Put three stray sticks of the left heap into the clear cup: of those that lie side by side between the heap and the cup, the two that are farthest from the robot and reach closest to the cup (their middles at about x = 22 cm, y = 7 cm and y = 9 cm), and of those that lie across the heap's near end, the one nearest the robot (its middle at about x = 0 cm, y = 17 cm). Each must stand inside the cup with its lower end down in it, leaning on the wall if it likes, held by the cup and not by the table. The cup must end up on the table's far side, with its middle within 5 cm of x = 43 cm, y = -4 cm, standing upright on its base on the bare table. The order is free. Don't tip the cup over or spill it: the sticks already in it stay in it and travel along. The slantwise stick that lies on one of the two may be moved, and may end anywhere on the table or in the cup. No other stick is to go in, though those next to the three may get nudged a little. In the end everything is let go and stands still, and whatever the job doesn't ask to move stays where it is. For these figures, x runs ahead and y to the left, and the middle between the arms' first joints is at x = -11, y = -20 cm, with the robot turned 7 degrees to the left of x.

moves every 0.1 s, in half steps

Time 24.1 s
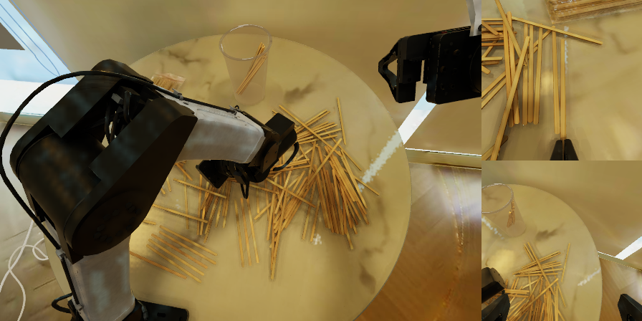C562 R549567321482565574598505519094 L463635326435562545559503581004

L505448485487496491500
L512420492487492481500
L528382513499488465500
L539352534508486454500
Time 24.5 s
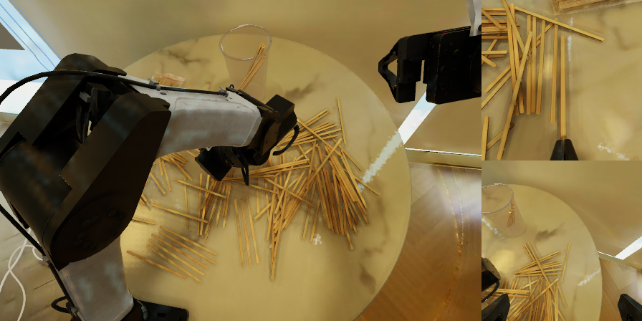C562 R549567321482565574598505519094 L467629326442573537555501584004

L549328550517486443500
L551320551520486440500
L553318548521486436500
L554318544520488433500
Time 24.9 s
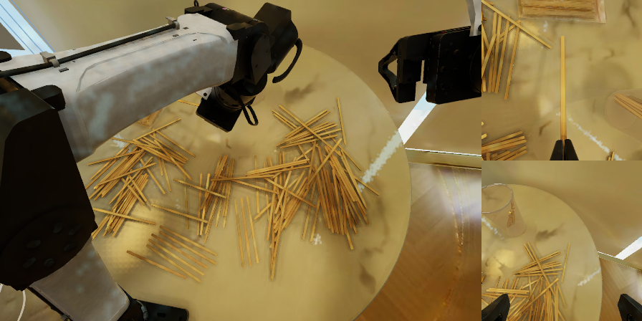C562 R549567321482565574598505519094 L477606338467585540544476587004

L554318538519492429500
L554318533518494426500
L552324526518496426500
L553332521516498426500
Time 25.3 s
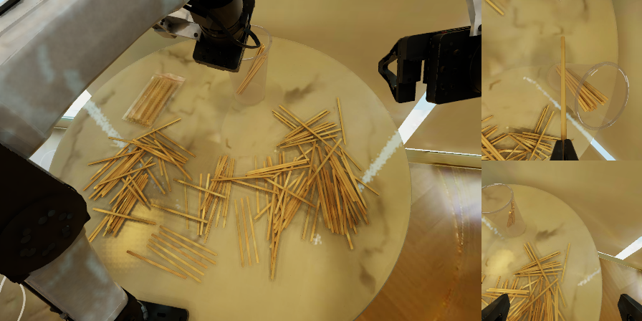C562 R549567321482565574598505519094 L486582348500588547526455585004

L551360515508500433500
L549386513502502439500
L543430511493502449500
L539458507488504458500
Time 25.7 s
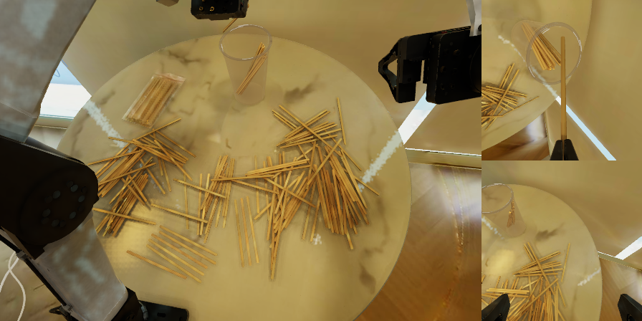C562 R549567321482565574598505519094 L493568353528584547511448585004

L527470505491502471500
L516470503497500479500
L507468498502498489500
L501464498505496491500
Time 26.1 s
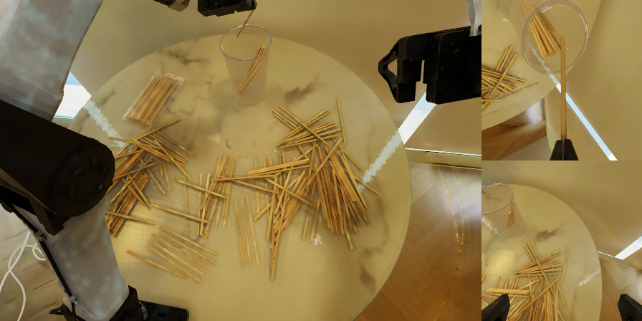C562 R549567321482565574598505519094 L496569355537583541507453588004

L500462500508496497500
L498464499508496499500
L495466496508494499500
L494466495508494499500
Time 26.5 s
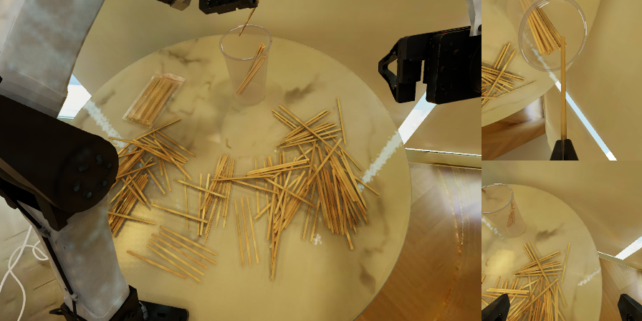C562 R549567321482565574598505519094 L497568355538583541507453588004

L494468495508496499500
L494468495510496501500
L494468495510496501500
L497468495508496499500
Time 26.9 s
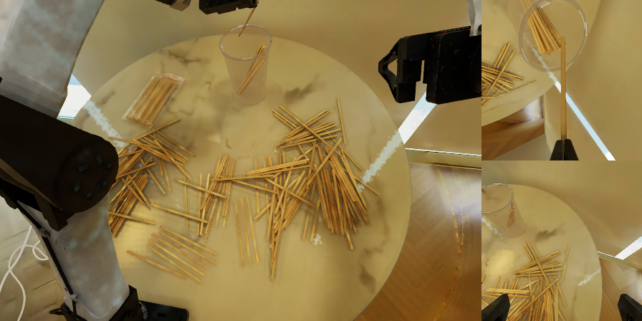C562 R549567321482565574598505519094 L497568355538583542505453588004

L497468495508498499500
L497472495508498499500
L497480497
L498490499
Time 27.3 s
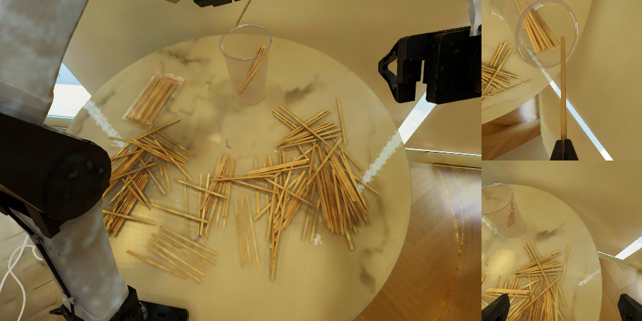C562 R549567321482565574598505519094 L495564355537581545504450586004

hold
L505510504
L505510504
L505510504
L505510504
L505510504
